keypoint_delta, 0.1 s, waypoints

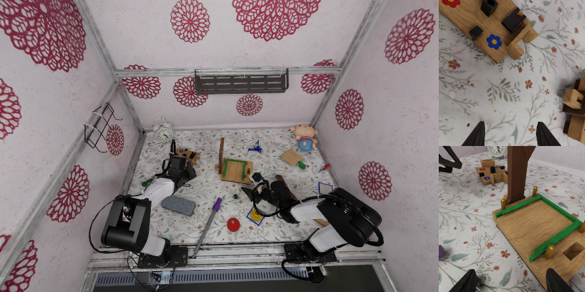R 128 797 422, -68 34 65, 69 0 73, 60. L -163 802 494, 16 75 64, 88 -41 26, 46. Camera 891, -1 77 64, 100 1 0

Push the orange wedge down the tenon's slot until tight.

R500500500496500497502499504 L468499472455523498460509472
